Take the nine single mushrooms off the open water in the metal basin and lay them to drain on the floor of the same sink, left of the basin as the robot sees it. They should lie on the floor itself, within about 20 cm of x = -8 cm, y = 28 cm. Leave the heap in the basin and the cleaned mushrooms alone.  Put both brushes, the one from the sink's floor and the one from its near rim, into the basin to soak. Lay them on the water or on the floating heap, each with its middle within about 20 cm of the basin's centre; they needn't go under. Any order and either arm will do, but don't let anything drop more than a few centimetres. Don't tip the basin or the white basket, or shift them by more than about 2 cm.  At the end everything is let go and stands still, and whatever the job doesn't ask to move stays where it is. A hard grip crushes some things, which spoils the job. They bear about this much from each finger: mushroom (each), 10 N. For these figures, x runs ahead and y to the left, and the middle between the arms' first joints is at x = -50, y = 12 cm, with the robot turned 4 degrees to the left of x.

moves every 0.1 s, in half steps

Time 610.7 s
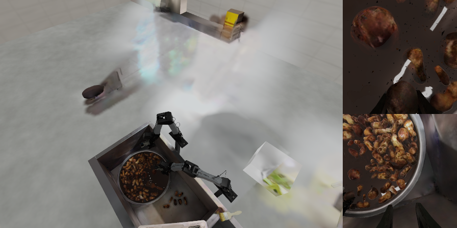C554 R447882422463591482456500590033 L483932381465592519513485598036

hold
hold
hold
L501502498500500500504
hold
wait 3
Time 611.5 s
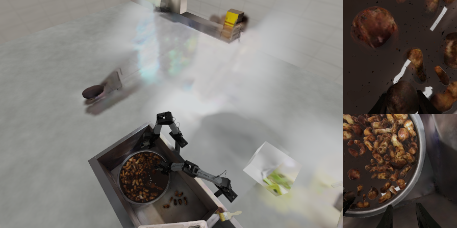C554 R447882422463591482456500590033 L483932381465592519513485598039

hold
L503504500500500500493
L503502500500500500493
L504504498498500499495
L505506496
L505504496
L505506496
L505504496
L504504498
L504504498
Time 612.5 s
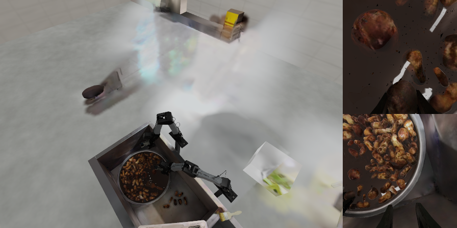C554 R447882422463591482456500590033 L482932381464591519513485598035

L504504498
L503504500
L503504500
L503504500
L503504500
L503502500
L503502500
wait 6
L489466504502500504500
L480432507504500508500
L486410495504500505500
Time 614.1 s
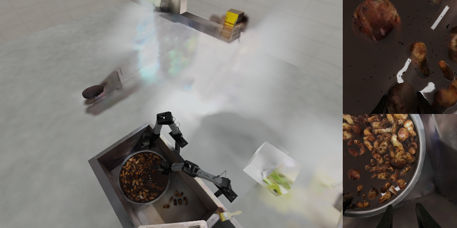C554 R447882422463591482456500590033 L486932379467593517512486598035

L488390483504500505500
L482394481506500509500
L472402481506500512500
L464420488506500512500
L462434497506502512500
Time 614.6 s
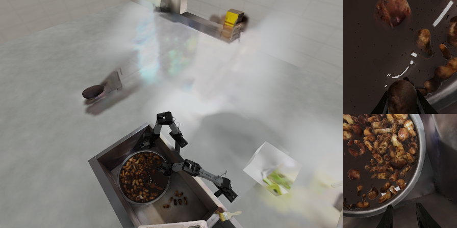C554 R447882422463591482456500590033 L490926374470594515511488599035

L461440508508502513500
L460438513508502513500
L456436515508502513500
L456436515508502513500
L460440513508502513500
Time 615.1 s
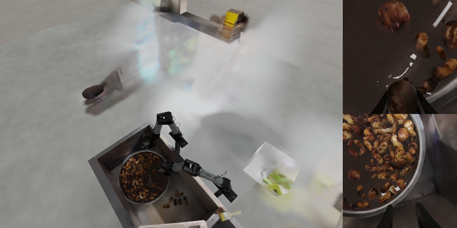C554 R447882422463591482456500590033 L488922374467593516512487598035

L470456510506500509500
L486480505
hold
L504510501
L504510501
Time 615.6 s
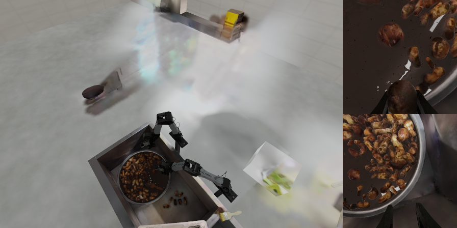C554 R447882422463591482456500590033 L485917375464592518513486598035

L503508500
L503508500
L503508500
L503508500
L501508498
L501506498
L503508500
L504508498
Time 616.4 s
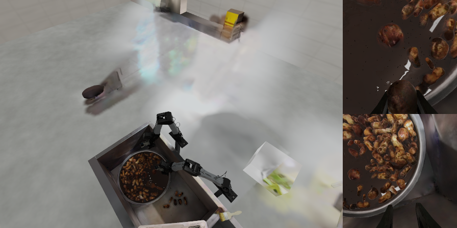C554 R447882422463591482456500590033 L484917376464591518513485598035

L504510498
L504508498
L504508498
L507510498
L506510499
L504508498
L503504500
hold
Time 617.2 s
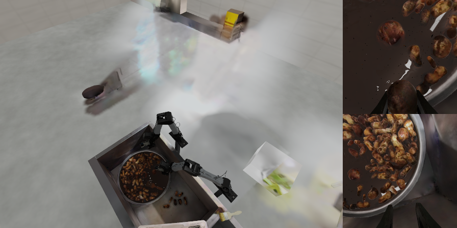C554 R447882422463591482456500590033 L485918375465592518513486598035

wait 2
L494472488502500504500
L491444476502500507500
L508434433502502507500
L513416400500504510500
L518422370499508512500
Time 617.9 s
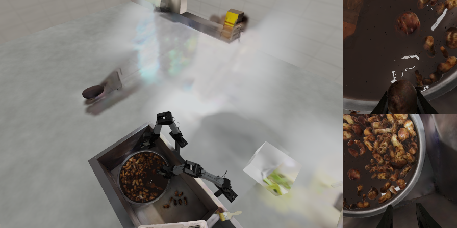C554 R447882422463591482456500590033 L490915363465592517511486598035

L527442358494512511500
L548482353491520506500
L567512355489524502500
L565522361489528502500
L554520365489530504500
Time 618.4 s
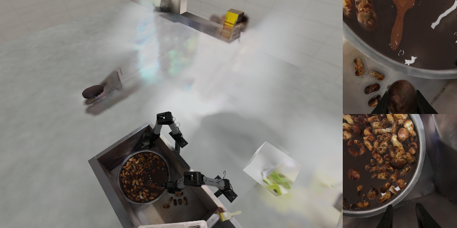C554 R447882422463591482456500590033 L501918330466593514514490599035

L539526372488532509500
L543542374488532509500
L555576384489532504500
L570604395490530497500
L559620412492528497500
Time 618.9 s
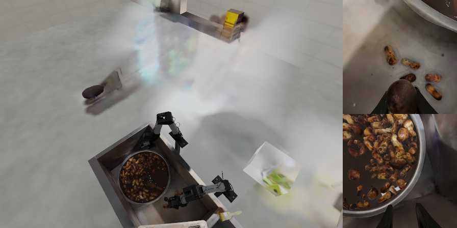C554 R447882422463591482456500590033 L510932302465593512524496597035

L529614422493526502500
L502600444497522508500
L492592464497518508500
L488574486501514506500
L490562500500512503500
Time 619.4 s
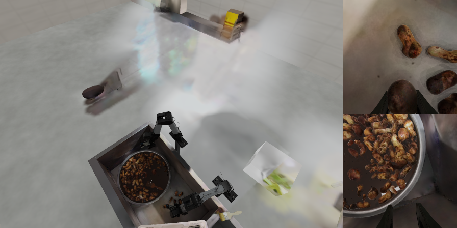C554 R447882422463591482456500590033 L511953291465593512530499595035

L491544506503508502500
L490532507502506504500
L494516508502506501500
L498506509502506501500
L500500510
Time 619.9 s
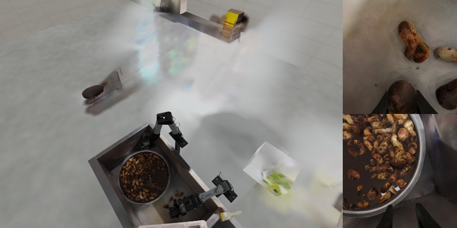C554 R447882422463591482456500590033 L510959291464593512531500595035

L501500508
L501500508
L501500508
L501500508
L501500506
L502500504
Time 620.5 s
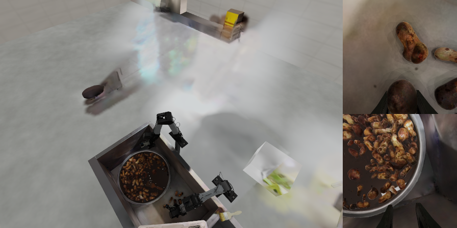C554 R447882422463591482456500590033 L509959291464592513533499594035

hold
hold
L504502501
L504502501
L504502501
L504502501
L504502501
L504502501
L504502501
L504502501
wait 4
L500500500501500498511
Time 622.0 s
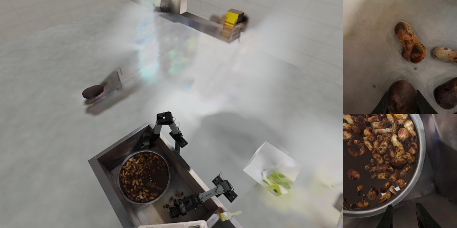C554 R447882422463591482456500590033 L510959292464592514533499594036

L500500500500500500511
R510512490 L488470496500500503506
R520526480 L477442490498500506500
R541554449 L477408487497500508500
R566582420503502490500 L454370478494500515500
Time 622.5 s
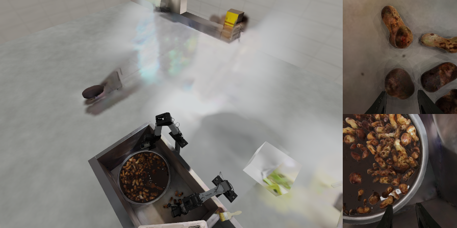C554 R448885416460589480453499588033 L516956294468594515534496594044

R578596396503514482500 L458328473493500520494
R575594391504528481500 L478310473493500520494
R571592393506540485500 L508306476495498514500
R560586395507548490500 L525314477494496511500
R559586422505548496500 L540320480496492509500
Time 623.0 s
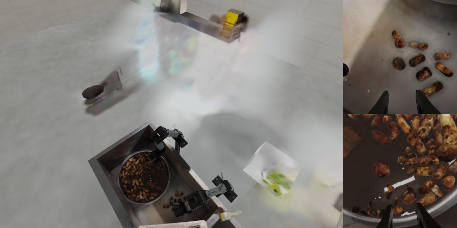C554 R465904390470594485458501591033 L521923293464592514533499595039

R564588448504546498500 L549324482497488508500
R556586485503538500500 L559330482495482506500
R543580500503528502500 L563334480495476506500
R520560507502520504500 L574340478495470504500
R507548510503512502500 L581346473495464504500
